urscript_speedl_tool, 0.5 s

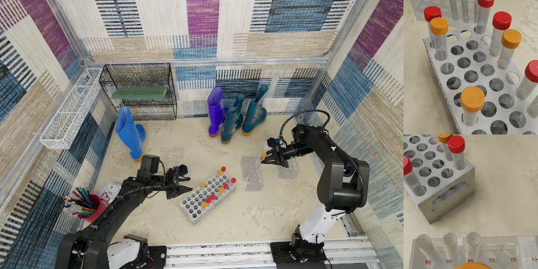R 258 721 438, -82 57 1, 2 1 100, 15. L -65 731 334, 84 51 20, 24 -2 -97, 42. Camera 887, -1 78 63, 100 1 0

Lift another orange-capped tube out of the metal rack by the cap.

speedl(in_tool([0.016, -0.004, 0.032, 0.00, 0.00, 0.00]), a=5) # right
rq_move(229) # right
speedl(in_tool([0.021, -0.009, 0.042, 0.02, 0.00, 0.01]), a=5) # left
rq_move(138) # left
